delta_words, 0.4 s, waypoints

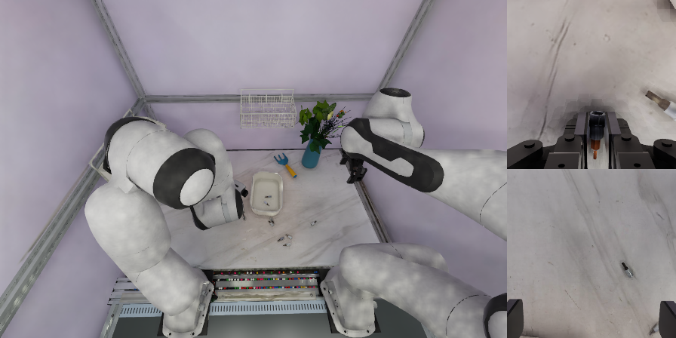R 356 574 455, 0 100 1, 0 1 -100, 85. L -96 872 434, 7 99 9, 81 0 -59, 11. Camera 893, 0 77 63, 100 0 0

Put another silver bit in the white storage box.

L right 60 up 132 away 51 tipnear 2 cw 15 tipleft 3 close 11
